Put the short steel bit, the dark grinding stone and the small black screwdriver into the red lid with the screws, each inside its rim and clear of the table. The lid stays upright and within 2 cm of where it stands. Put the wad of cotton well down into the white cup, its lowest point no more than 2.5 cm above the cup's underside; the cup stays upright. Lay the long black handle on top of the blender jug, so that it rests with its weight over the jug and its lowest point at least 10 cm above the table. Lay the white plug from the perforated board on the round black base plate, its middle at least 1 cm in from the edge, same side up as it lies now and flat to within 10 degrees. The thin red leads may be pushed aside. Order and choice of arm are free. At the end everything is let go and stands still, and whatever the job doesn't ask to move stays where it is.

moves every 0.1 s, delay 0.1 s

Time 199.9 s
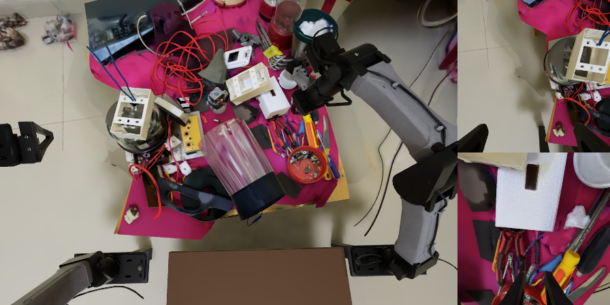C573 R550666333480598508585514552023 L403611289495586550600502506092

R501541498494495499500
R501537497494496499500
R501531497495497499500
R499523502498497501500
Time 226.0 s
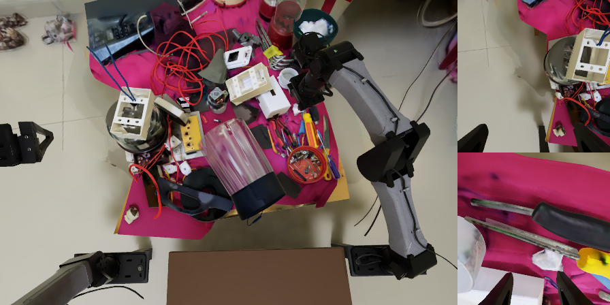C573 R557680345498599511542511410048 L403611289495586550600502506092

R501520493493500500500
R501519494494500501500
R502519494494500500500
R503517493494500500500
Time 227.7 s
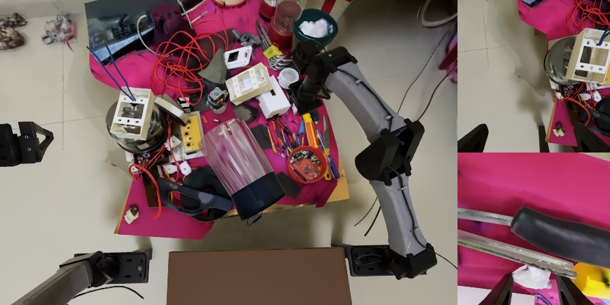C573 R558686343498600505542506409048 L403611289495586550600502506092

R498498503
R498499504502500500500
R497485507505500501500
R496470509508500503500
R498487506505500501500
R500504504501500500500
R499506505501500500486
R499504507502500500486
R498504506502500500492
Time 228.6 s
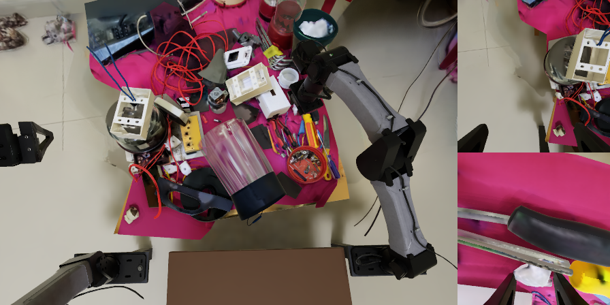C573 R558686343498600505542505409035 L403611289495586550600502506092

R498504506
R498504506
R498504506
R499504507
R499504506
R499504505
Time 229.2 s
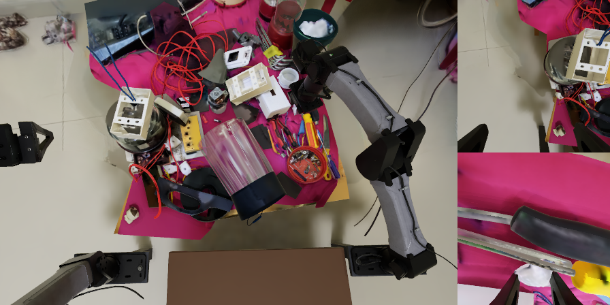C573 R558686343497600505542506409034 L403611289495586550600502506092

R499502503
R500501503
R501501501
hold
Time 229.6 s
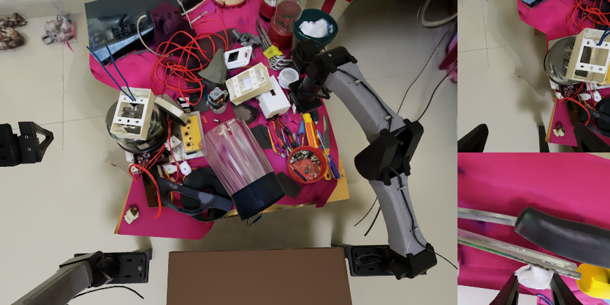C573 R557686344497600506542507409034 L403611289495586550600502506092

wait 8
R498480503505500502500
R495458505509500504500
R494454505511500504500
R493450506512500505500
R492448505512500506500
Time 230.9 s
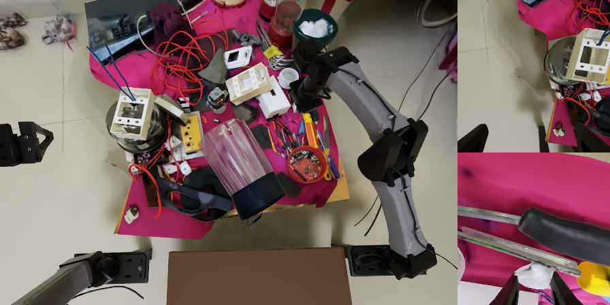C573 R557684344497600509542509410034 L403611289495586550600502506092

R491448505512499506500
R491446504514491506500
R492444502515484505500
R493446501514481504500
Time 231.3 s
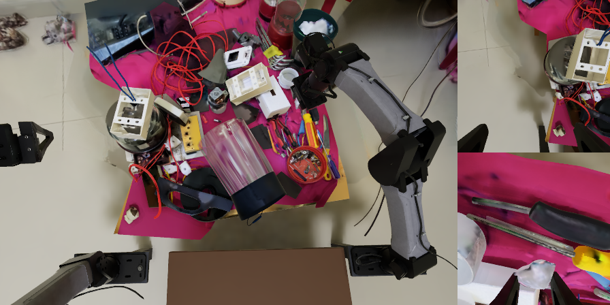C573 R558677344494599515545516412034 L403611289495586550600502506092

R492449503514481504500
R493475502507486503500
R494501499501491501500
R494502499500495501500
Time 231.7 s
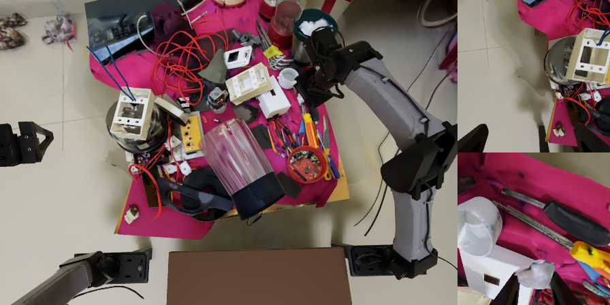C573 R557671345491597521556522420034 L403611289495586550600502506092

R494501498499496501500
R494499499500497502500
R494499499500497502500
R494498499500498502500
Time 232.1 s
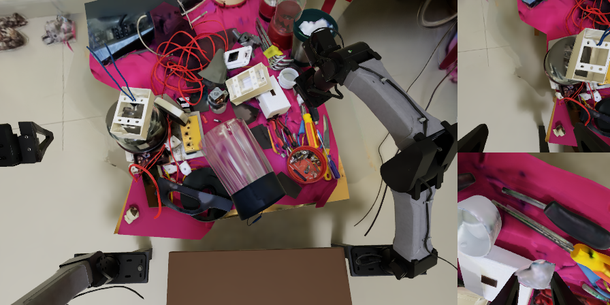C573 R557672345491597521558522421034 L403611289495586550600502506092

R494498498
R495498498
R495498498
R495498498
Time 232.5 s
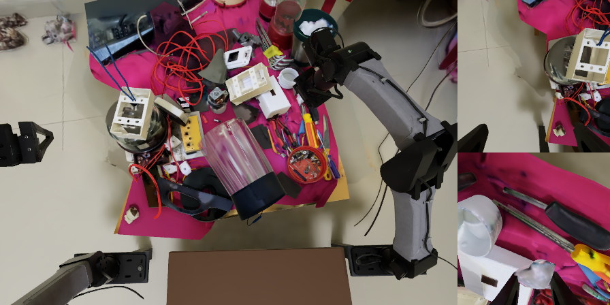C573 R557672345491597521558522422034 L403611289495586550600502506092

R496498499
R497498499
R498498500
R499498500
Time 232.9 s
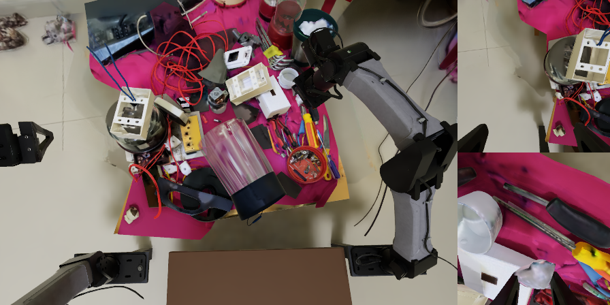C573 R556672345490597520559522422034 L403611289495586550600502506092

R499498500
R500498500
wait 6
R499491509505493498500
R497483517510486497500
R495459527521472493500
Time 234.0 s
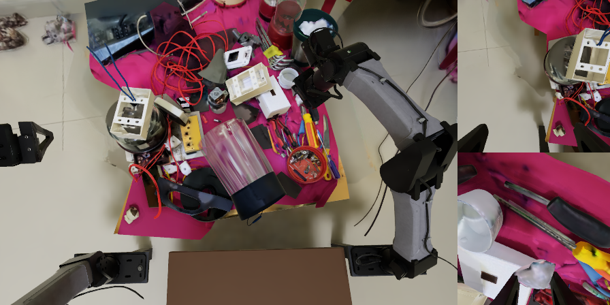C573 R555671346489597522562524425034 L403611289495586550600502506092

R496441533529462490500
R499450532530454484500
R501454531530451482500
R503462527528454481500
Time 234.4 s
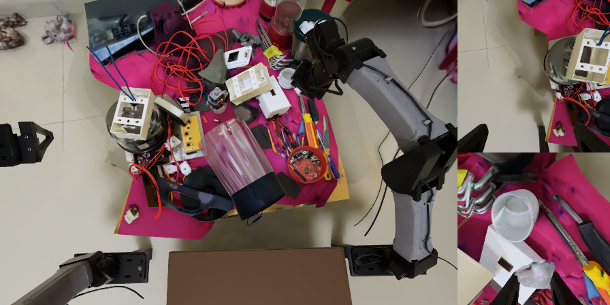C573 R553663353485592536588529462034 L403611289495586550600502506092

R505472524524458481500
R503490527519466483500
R501501531516472486500
R497503537517471487500
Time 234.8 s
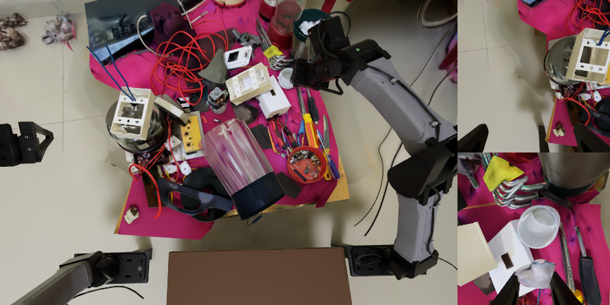C573 R551661357482589543598519503034 L403611289495586550600502506092

R495506542518468486500
R497507538516471488500
R500504532514477490500
R503505520508485494500
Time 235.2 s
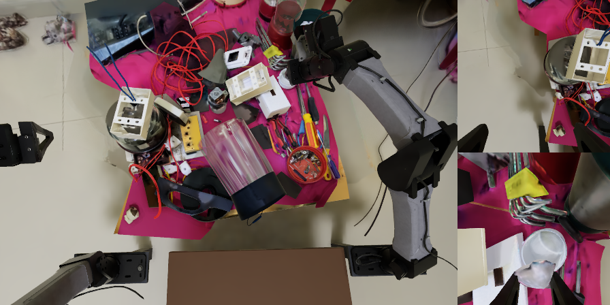C573 R549665364480586547594504533034 L403611289495586550600502506092

R504507513505492497500
R504506511503496499500
R504506510
R505506509
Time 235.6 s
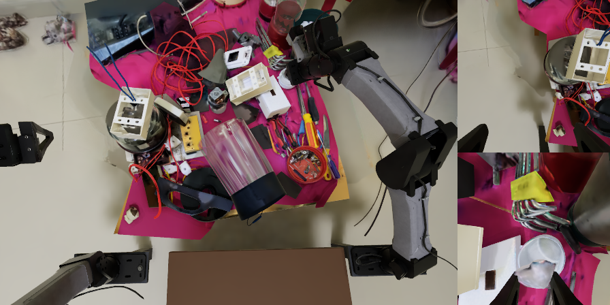C573 R548665365479585548592500540034 L403611289495586550600502506092

R505506509
R505506509
R505506509
R505507508
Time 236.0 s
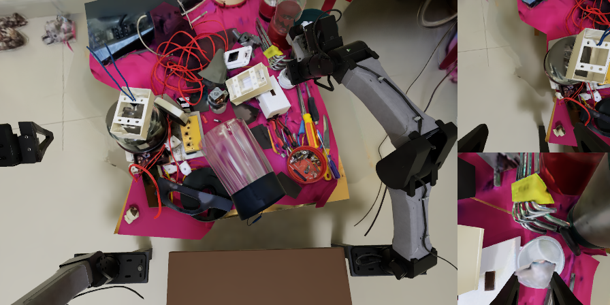C573 R549665366479585549592500540034 L403611289495586550600502506092

R503506505
R500503502
hold
R498498500
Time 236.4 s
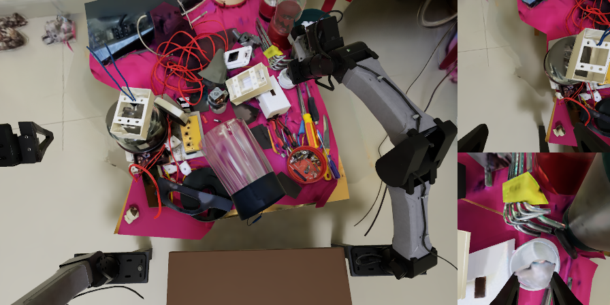C573 R550667368479585549592500539034 L403611289495586550600502506092

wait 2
R498499503
R497500508502500500500
R497505507501500500500
R499510504499500499500
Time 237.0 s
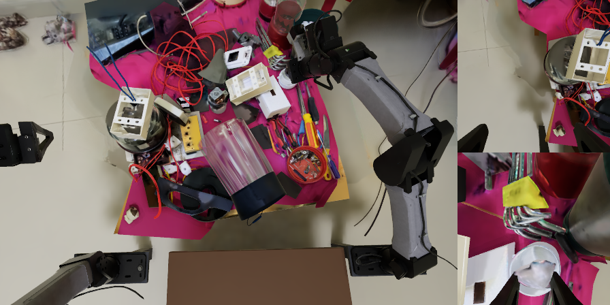C573 R549668369479584549592500539034 L403611289495586550600502506092

R500508503
R500506503499500499500
R500503502
R500503503
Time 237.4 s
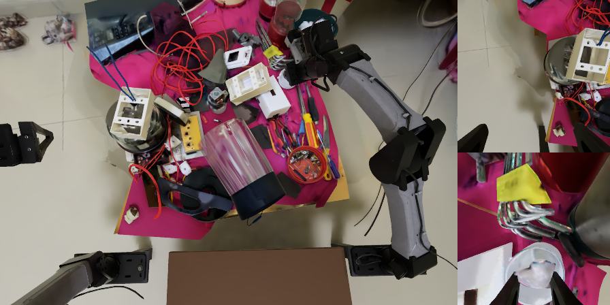C573 R549672370479585548592500540034 L403611289495586550600502506092

R501507499498500499500
R502509498497500499500
R502507498
R502503498
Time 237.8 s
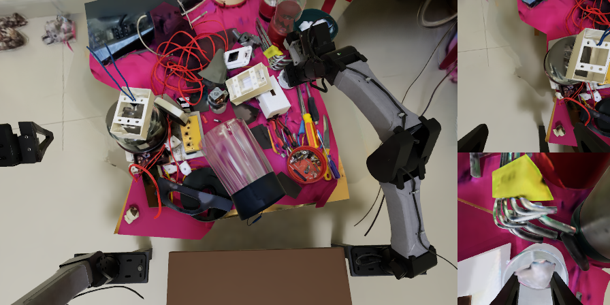C573 R549675369480586546592500540034 L403611289495586550600502506092

R502498499
R502497499
R502497499
R502497499
R502497499
R502497499
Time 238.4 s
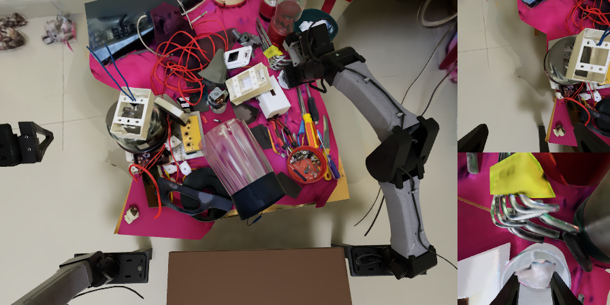C573 R549675370479586546592500540034 L403611289495586550600502506092

R502499498
R502501498
R502503498
R502503498
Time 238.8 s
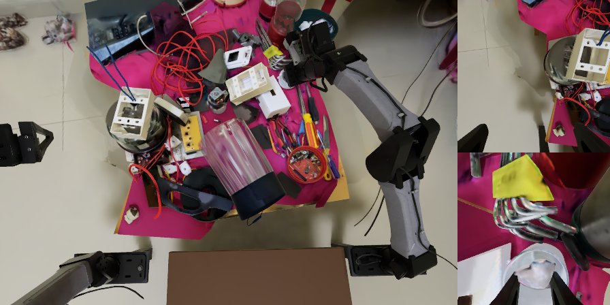C573 R549674369480586546592500540034 L403611289495586550600502506092

R501503499
R501503499
R500503499
R500502499
R500481500504500501500
R499460502508500503500
R500483500504500501510
